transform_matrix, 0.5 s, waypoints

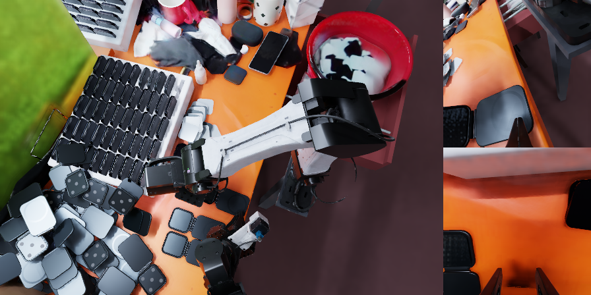R 254 -82 41, 13 1 -99, 1 -100 -1, 37. L 122 -55 16, 3 -84 -54, -88 23 -41, 0. Camera 146 7 770, 11 -28 -96, -93 -36 0
right matrix: 0.991 0.006 0.131 0.254 0.005 -1.000 0.013 -0.082 0.131 -0.012 -0.991 0.041; gripper: 0.037
left matrix: -0.472 -0.881 0.028 0.122 -0.484 0.233 -0.843 -0.055 0.736 -0.412 -0.537 0.016; gripper: 0.000

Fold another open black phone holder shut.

right matrix: 1.000 -0.006 0.005 0.215 -0.006 -1.000 -0.005 -0.085 0.006 0.005 -1.000 0.053; gripper: 0.036
left matrix: -0.440 -0.898 0.014 0.117 -0.520 0.242 -0.819 -0.048 0.732 -0.368 -0.574 0.006
